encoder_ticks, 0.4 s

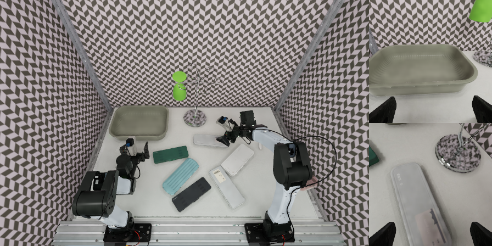R joints 8 113 78 -18 -33 -45, 470 -149 93, 43 61 -67, 87 -48 12, 93. L joints 2 90 15 68 5 0, 381 303 121, 99 -6 -13, -6 -100 2, 93. Camera -117 57 897, 63 0 -77, 0 -100 0
2135,3334,2934,1845,1668,1535,93,2068,3072,2216,2824,2108,2047,93

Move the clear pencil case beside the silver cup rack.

2168,3490,3200,1535,1624,1359,93,2068,3072,2216,2824,2108,2047,93
